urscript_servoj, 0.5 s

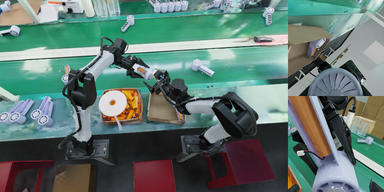R joints 38 86 28 52 -3 -13, 331 -43 196, 75 65 -9, 65 -72 23, 87. L joints -23 124 106 -55 65 -55, 369 -10 189, -22 -88 -42, 48 -47 74, 59. Camera -151 3 899, 46 0 -89, -4 -100 -2
servoj([0.6546, 1.5001, 0.4937, 0.9147, -0.0573, -0.2355]) # right
rq_move(12) # right
servoj([-0.3949, 2.1679, 1.8582, -0.9594, 1.1286, -0.9577]) # left
rq_move(92) # left

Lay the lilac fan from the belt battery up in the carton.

servoj([0.6523, 1.5217, 0.4996, 0.9282, -0.0571, -0.2199]) # right
rq_move(11) # right
servoj([-0.3949, 2.1679, 1.8582, -0.9609, 1.1286, -0.9577]) # left
rq_move(206) # left
